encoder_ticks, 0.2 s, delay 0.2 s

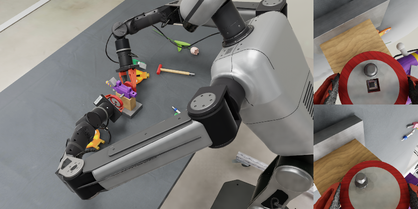R joints 25 166 -118 34 -79 149, 438 -26 106, -51 50 -70, -76 11 64, 59. L joints -11 139 -78 -16 16 -98, 440 65 96, 21 -87 -45, 86 -6 50, 60. Camera -115 694 983, 34 -58 -74, -86 -50 0
2327,3942,704,2431,1144,3746,59,1928,3632,1160,1870,2234,935,60

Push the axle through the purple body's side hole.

2327,3942,704,2431,1144,3746,19,1927,3633,1171,1920,2232,890,19
